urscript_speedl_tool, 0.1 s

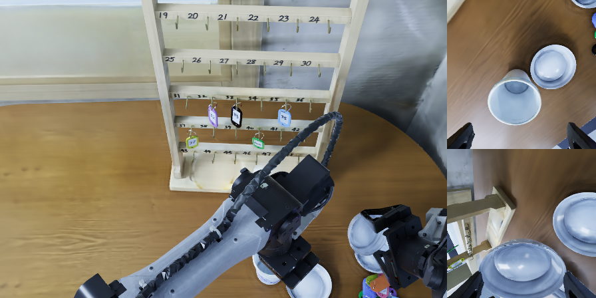R 241 835 329, -40 68 61, 33 73 -60, 80. L 71 821 293, 11 99 10, 69 -1 -72, 93. Camera 947, -1 86 51, 100 2 0

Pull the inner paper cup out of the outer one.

speedl(in_tool([0.000, 0.000, 0.000, 0.00, 0.00, 0.00]), a=5) # right
rq_move(49) # right
speedl(in_tool([0.000, 0.000, 0.000, 0.00, 0.00, 0.00]), a=5) # left
rq_move(0) # left
